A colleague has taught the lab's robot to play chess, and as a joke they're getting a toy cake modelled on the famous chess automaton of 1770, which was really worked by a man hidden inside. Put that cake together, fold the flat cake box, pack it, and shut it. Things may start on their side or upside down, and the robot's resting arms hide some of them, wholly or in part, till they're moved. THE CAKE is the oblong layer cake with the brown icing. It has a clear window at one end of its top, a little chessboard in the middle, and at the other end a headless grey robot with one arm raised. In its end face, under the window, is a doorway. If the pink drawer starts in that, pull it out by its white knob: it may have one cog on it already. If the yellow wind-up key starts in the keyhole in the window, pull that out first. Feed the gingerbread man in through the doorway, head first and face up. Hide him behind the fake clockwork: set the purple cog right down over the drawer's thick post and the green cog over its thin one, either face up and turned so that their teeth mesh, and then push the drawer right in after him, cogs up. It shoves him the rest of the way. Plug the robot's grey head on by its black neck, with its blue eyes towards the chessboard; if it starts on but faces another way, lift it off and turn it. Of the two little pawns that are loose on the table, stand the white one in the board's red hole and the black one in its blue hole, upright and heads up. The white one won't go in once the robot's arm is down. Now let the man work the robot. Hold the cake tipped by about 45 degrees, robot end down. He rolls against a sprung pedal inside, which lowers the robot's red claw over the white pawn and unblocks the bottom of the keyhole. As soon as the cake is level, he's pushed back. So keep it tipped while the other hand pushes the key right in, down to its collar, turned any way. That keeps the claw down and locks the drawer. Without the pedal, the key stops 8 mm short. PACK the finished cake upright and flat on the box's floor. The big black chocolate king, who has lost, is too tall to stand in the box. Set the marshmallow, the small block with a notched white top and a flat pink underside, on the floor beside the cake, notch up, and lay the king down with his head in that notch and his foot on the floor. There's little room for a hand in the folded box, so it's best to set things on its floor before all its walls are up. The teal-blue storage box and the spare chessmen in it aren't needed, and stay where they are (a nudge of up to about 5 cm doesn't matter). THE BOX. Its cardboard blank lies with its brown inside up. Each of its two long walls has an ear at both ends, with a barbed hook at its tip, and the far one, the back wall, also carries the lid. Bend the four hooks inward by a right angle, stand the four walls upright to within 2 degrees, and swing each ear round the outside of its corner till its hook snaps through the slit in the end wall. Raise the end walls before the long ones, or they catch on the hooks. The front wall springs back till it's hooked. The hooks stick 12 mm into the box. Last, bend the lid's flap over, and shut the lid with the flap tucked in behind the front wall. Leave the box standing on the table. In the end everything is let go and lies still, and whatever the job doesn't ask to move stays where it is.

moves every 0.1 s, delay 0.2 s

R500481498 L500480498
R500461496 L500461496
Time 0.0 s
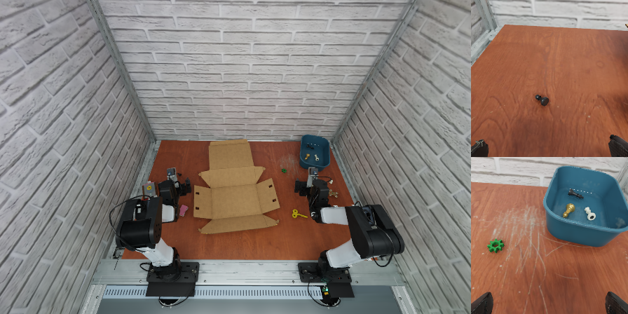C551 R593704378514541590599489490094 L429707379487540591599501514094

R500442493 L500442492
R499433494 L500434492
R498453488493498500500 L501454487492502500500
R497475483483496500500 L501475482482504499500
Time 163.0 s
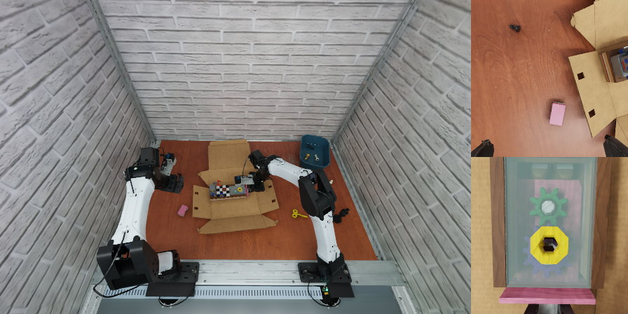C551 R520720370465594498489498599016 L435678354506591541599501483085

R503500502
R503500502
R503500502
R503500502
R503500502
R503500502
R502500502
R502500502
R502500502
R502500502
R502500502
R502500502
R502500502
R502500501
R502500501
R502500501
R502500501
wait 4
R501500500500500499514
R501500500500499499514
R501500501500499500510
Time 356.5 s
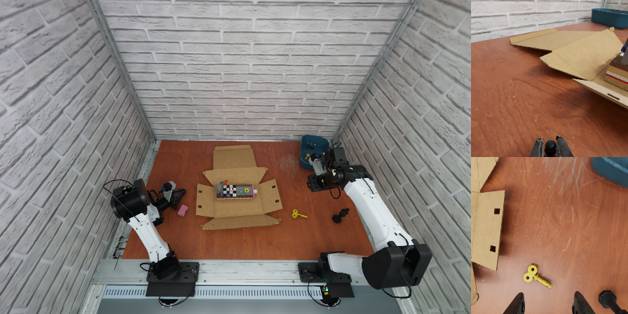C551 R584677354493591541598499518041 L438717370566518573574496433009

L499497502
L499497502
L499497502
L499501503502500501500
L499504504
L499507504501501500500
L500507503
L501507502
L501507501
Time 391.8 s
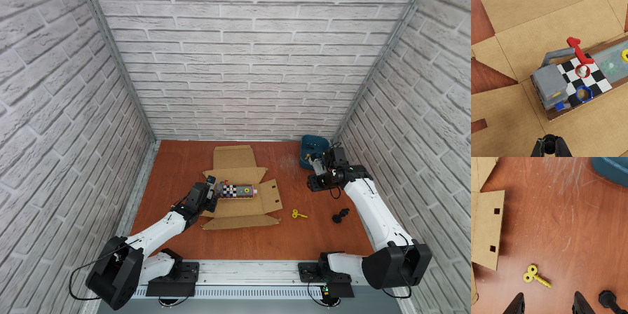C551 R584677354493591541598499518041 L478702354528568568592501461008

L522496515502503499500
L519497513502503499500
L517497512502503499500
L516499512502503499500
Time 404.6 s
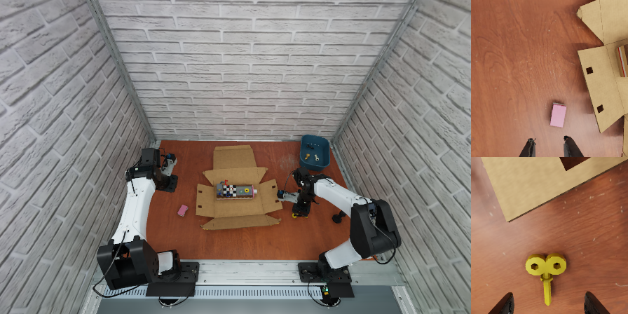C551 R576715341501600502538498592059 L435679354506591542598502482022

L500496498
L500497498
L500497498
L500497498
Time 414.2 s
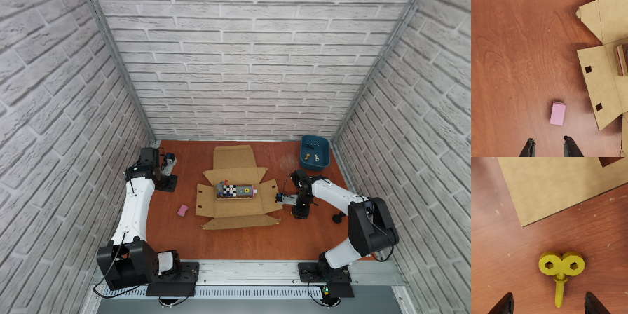C551 R576717339503600499534500594059 L435678354506591542598501482022

R498497504
R498498503
R499498503
R499498503
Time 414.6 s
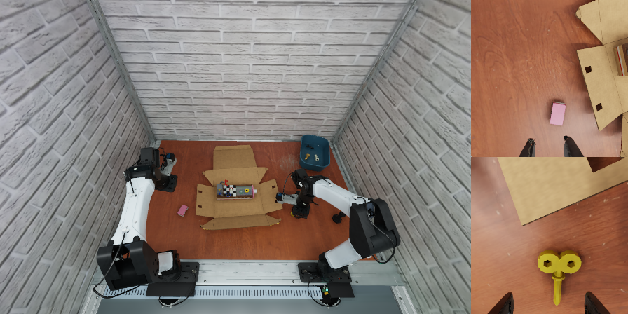C551 R576716340502600501534499594059 L435678354506591542598501482022

R499498503
R499498503
R499498503
R499498503
R499499502
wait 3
R499510504
R497529509
R496539510500499500500
R498536505
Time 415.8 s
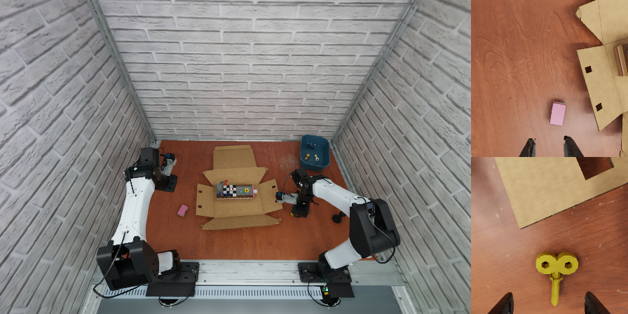C551 R575716341501600502534498594059 L435678354506591542598501482022

R500523501
R500511502
R500509500
R501509497
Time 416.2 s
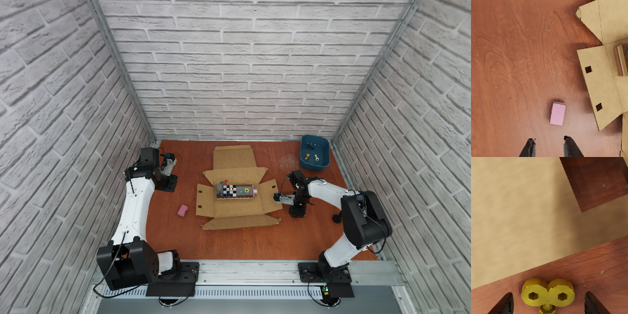C551 R574723343501600502533498594059 L435678354506591542598501482022

R501509495
R501509495
R501509495
R501509495
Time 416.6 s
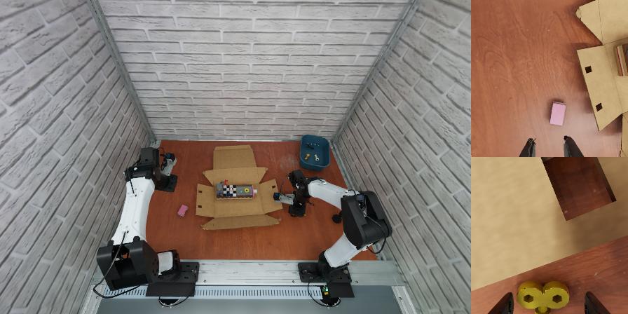C551 R574723344500600503533497594059 L435678354506591542598501482022

R502509495
R502509495
R501509495
R501509494
R501509494
R502509495
R502509494
R501509494
R501509494
R502509495
R502509495
R501509494
R501509494
R501509495
R502509495
R502509494
R502509494
R501509494
R501509494
R502509494
R502509494
R502509494
R501509494
R501509494
R501508495
R501508496
R501508496
R501508495
R501508495
R501508495
R501508495
R502508495
R501508495
R501506495
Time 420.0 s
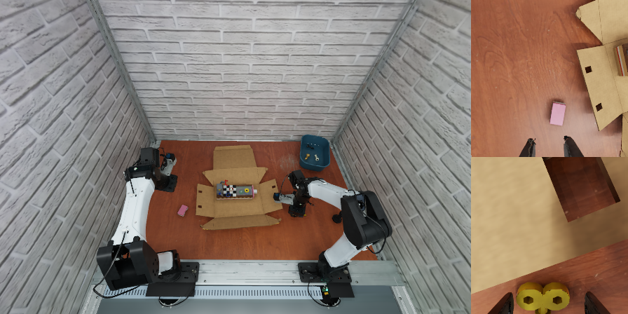C551 R574724344500600503533497594059 L435678354506591542598501482022

R501505497
R501505497
R501505497
R501505497
R501505496
R501504497
R501502498
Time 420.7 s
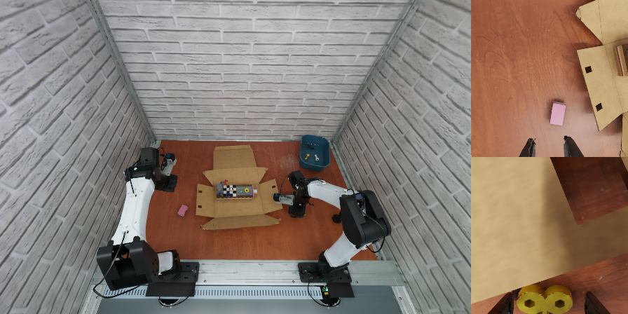C551 R574725344501600502533498594059 L435678354506591542598501482022

hold
R500501499500500500493
R500501499500500500493
R500501499500500500486
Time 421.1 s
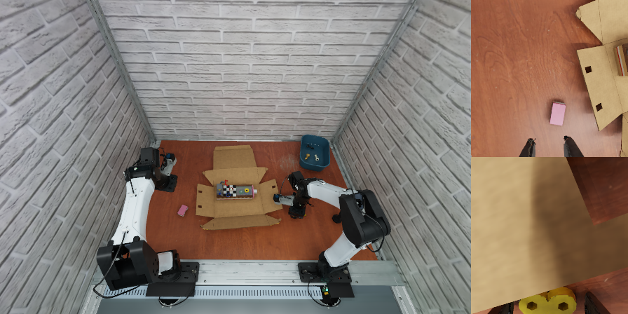C551 R574725343501600502533498594058 L435678354506591542598501482022

R500501499499500500486
R500500500500500500486
R500500500499500500488
R500500499499500500489
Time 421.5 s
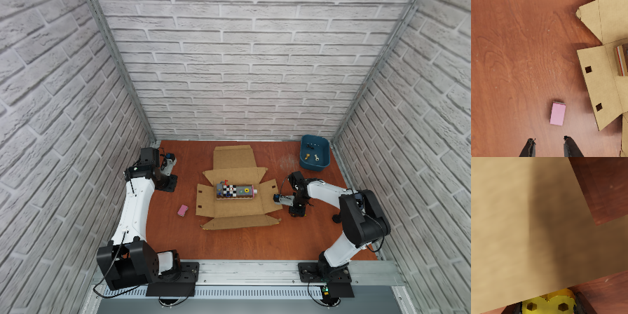C551 R574725343501600502533498594043 L435678354506591542598501482022

R500500500500500500493
R500500499499500500493
R500500499499500500493
hold
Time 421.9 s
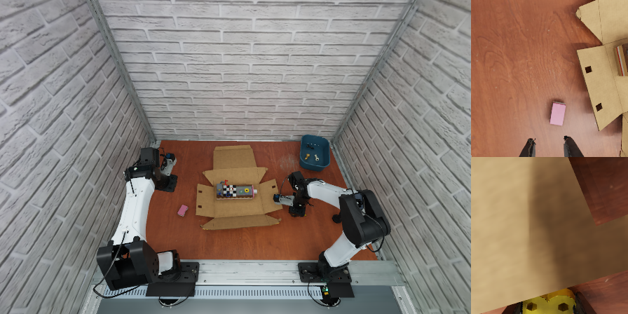C551 R574725343501600502533498594043 L435678354506591542598501482022

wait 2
R500492500
R500483499
R502477503500501499490
R503473508501503499490
R511476521502508498490
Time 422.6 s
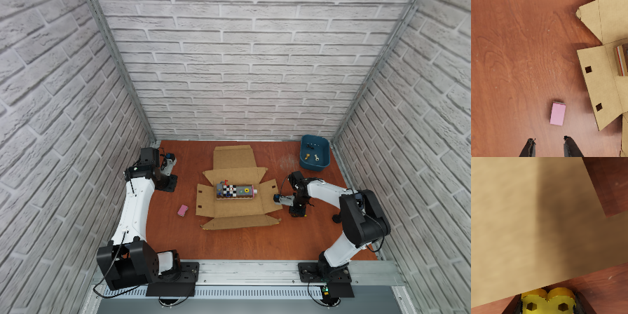C551 R574724342501600499533500595043 L435678354506591542598501482022

R519480531503513497490
R519487527502513496490
R521494526500515495490
R523495527499516494490
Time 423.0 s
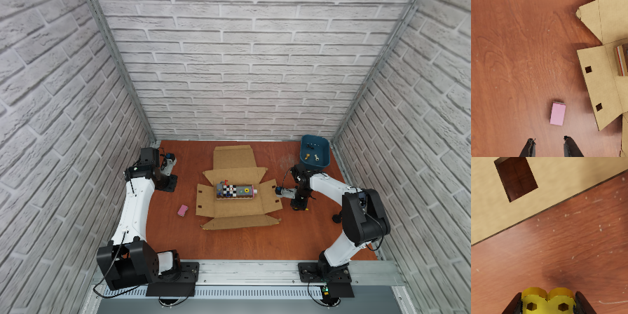C551 R577718349501600502539498592043 L435678354506591542598501482022

R524494532500517494490
R527492536501519494490
R526492533501518494490
R523493529500517494490
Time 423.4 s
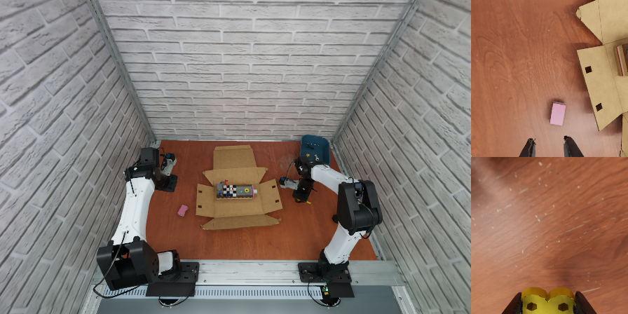C551 R583717359504600500552498586043 L435678354506591542598501482022

R520495524500515494490
R518496518500514495490
R515496514500512495490
R513496510500509496490
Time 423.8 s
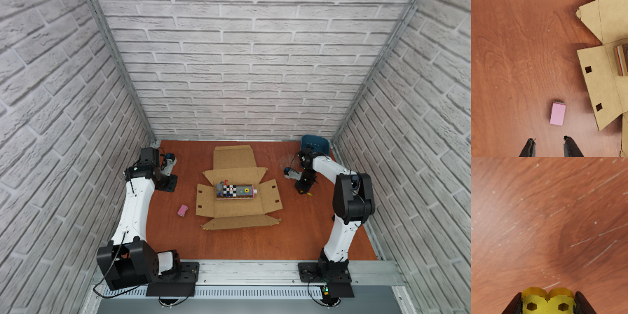C551 R588717369507600500564495577043 L435678354506591542598501482022

R510500507500507496490
R508503504500505497490
R507506504500504497490
R506506505501503497490
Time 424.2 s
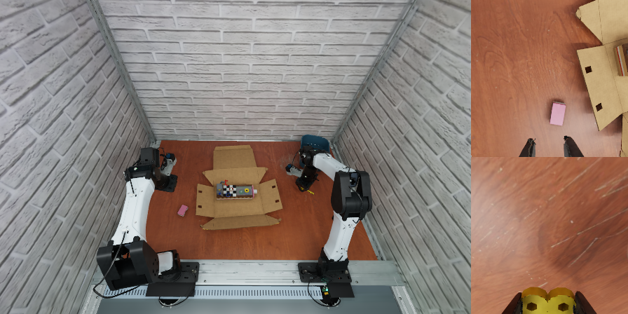C551 R591717372509600499569495572043 L435678354506591542598501482022

R506507506501503497490
R506507507502503497490
R506505506502503497490
R506503505502503497490
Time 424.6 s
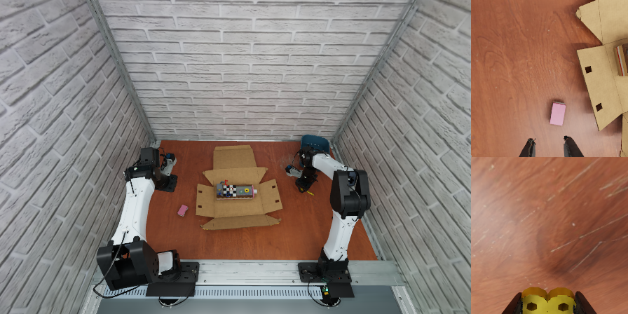C551 R591719372509600497570496572043 L435678354506591542598501482022

R506501504502503497490
R506501503502503498490
R506501503501502498490
R506501502501502498490
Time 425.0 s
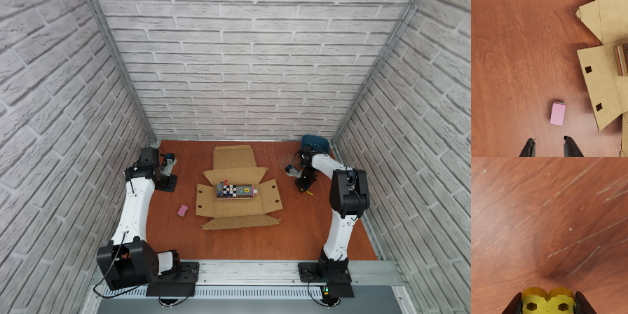C551 R591720373509600498570495571043 L435678354506591542598501482022

R505501502501502497490
R505501502501502497490
R504501502501502498490
R504501502501502498490
R504501501501502498490
R504501502501502498490
R505501501501502497490
R505501501501502497490
R504501501501502498490
R504501501501502498490
R504501501501502498490
R504501501500502498490
R505501501500502498490
R505500501500502497490
R505500501501502497490
R505500501501502497490
R504500501501502498490
R504500501501502498490
R504500501501502498490
R505502501505502504490
R505504500509501510490
R504504501511501513490
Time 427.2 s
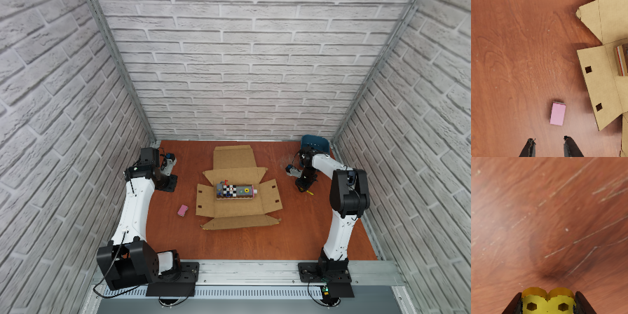C551 R592721373509600498570494571043 L435678354506591542598501482022

R501497508515499514490
R497494514514498510490
R495497513511497507490
R495499512508498504490
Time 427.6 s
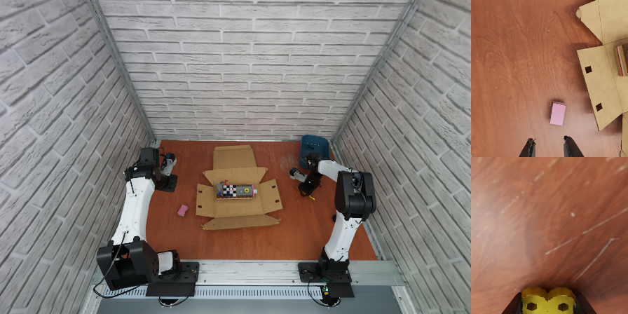C551 R594725370499600502573499568043 L435678354506591542598501482022

R496500511506498503490
R496500510506498502490
R496500509505499502490
R497500509505499502490
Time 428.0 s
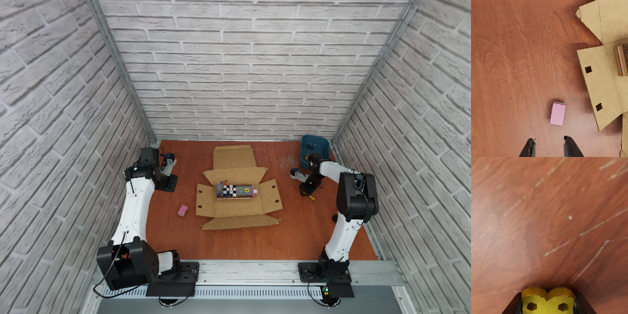C551 R594725370496600506572499569043 L435678354506591542598501482022

R497500508505499502490
R497500508505499502490
R497500508505499502490
R497500508505499502490
R497500508504499502490
R497500508504499502490
R497500508504499502490
R497500508504499502490
R497500507504499502490
R497500507504499501490
R498500506503499501490
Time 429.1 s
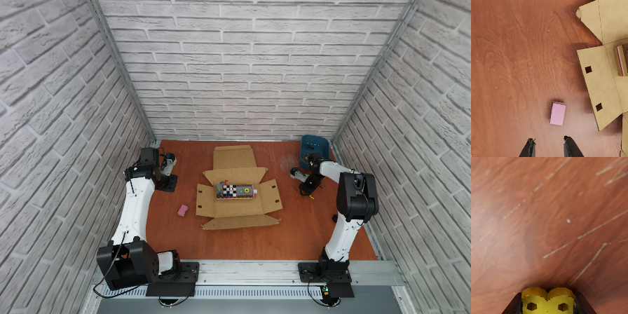C551 R594725371496600507572498569043 L435678354506591542598501482022

R498500504503499501490
R499500503
R499500502
R499500502
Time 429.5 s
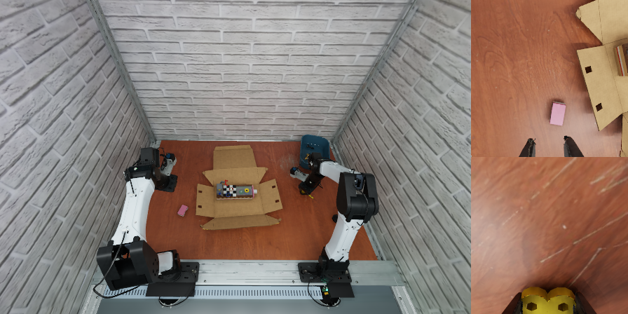C551 R593725372495600508572498569043 L435678354506591542598501482022

R499500502
R499500502502499501515
R499500502502499501515
R499500502502499500511
hold
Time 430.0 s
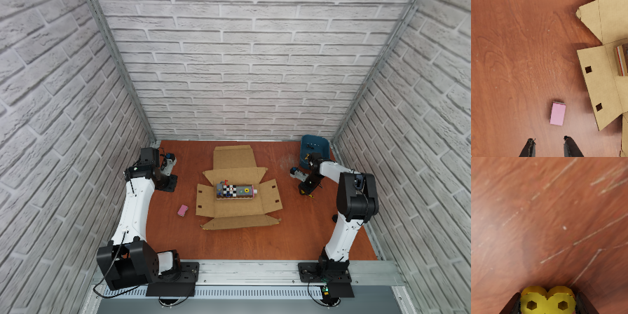C551 R593725372495599509572498569051 L435678354506591542598501482022

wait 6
R501492500
R501484499
R502477498
R502470498
R501466499500500498500
R501466502498501497500
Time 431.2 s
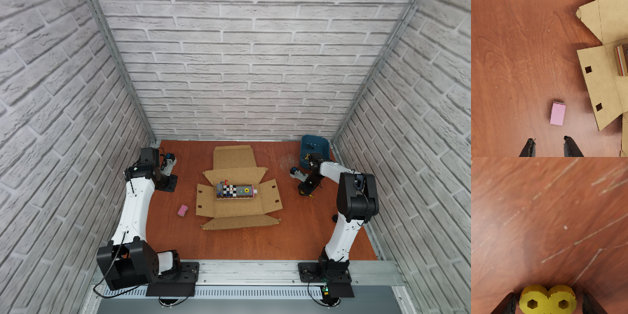C551 R593724372494599509572498570056 L435678354506591542598501482022

R501473502493502492500
R502482500487503488500
R499492496482504485500
R499502491477505484500
